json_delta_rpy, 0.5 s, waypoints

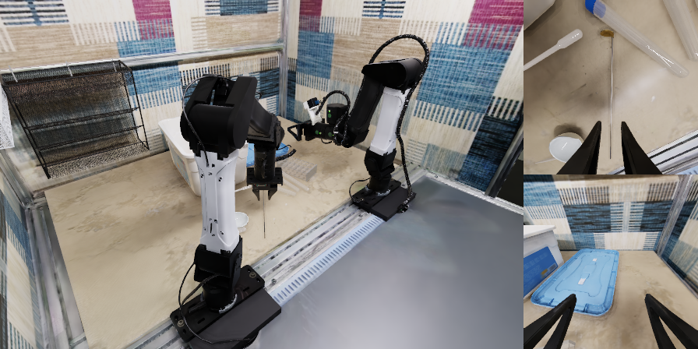R 367 -306 128, 99 3 -16, 3 -100 -2, 94. L 185 26 52, 13 -10 -99, -62 -79 0, 27. Camera -327 460 564, 65 -54 -54, -64 -77 0

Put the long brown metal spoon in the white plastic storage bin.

{"right": {"position": {"x": 0.1, "y": 0.0, "z": 0.2}}, "left": {"position": {"x": 1.0, "y": -0.2, "z": -42.5}, "rotation": {"roll": -0.2, "pitch": -0.1, "yaw": -0.5}, "grip": 0.29}}
